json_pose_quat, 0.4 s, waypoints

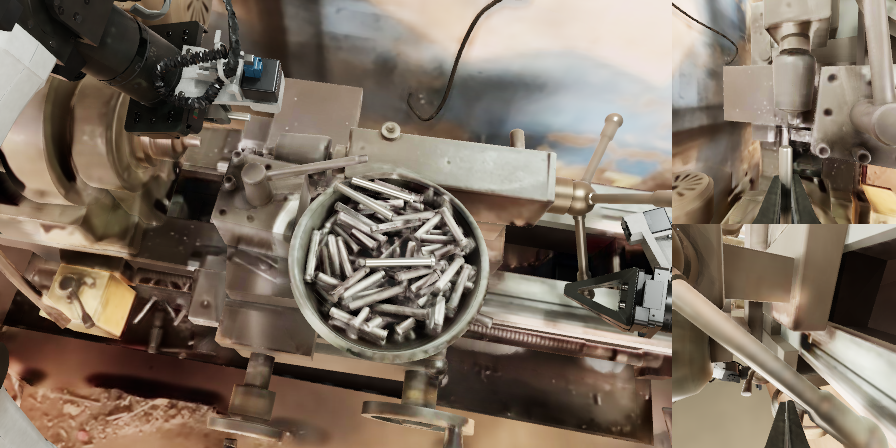R 246 -278 83, 27 90 -34, 6 -37 -93, 0. L 377 133 247, 20 -39 -90, -96 11 -26, 8. Camera 59 0 713, 39 2 -92, 3 -100 -1
{"right": {"position": [0.246, -0.278, 0.083], "rotation": [0.559, -0.818, 0.051, -0.129], "gripper": 0.000}, "left": {"position": [0.377, 0.133, 0.247], "rotation": [0.051, 0.631, -0.743, 0.217], "gripper": 0.008}}

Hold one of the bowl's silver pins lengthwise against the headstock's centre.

{"right": {"rotation": [0.559, -0.817, 0.052, -0.130]}, "left": {"position": [0.388, 0.140, 0.210], "rotation": [0.076, 0.619, -0.751, 0.216], "gripper": 0.000}}
